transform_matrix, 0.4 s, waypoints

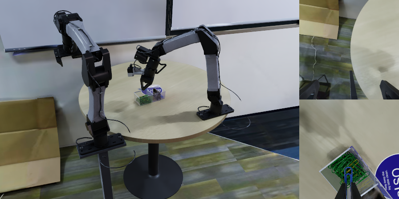R 252 -2 92, 20 27 -94, 85 -53 3, 8. L 270 346 301, 47 -2 -88, -2 -100 2, 92. Camera -909 476 815, 77 -34 -54, -40 -91 0
right matrix: 0.490 0.848 0.202 0.252 0.806 -0.529 0.267 -0.002 0.333 0.032 -0.942 0.092; gripper: 0.008
left matrix: 0.883 -0.015 0.469 0.270 -0.005 -1.000 -0.024 0.346 0.469 0.019 -0.883 0.301; gripper: 0.092

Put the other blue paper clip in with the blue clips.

right matrix: 0.761 0.603 0.241 0.248 0.574 -0.798 0.186 -0.002 0.304 -0.004 -0.953 0.105; gripper: 0.000
left matrix: 0.883 -0.016 0.469 0.270 -0.005 -1.000 -0.024 0.346 0.469 0.019 -0.883 0.301
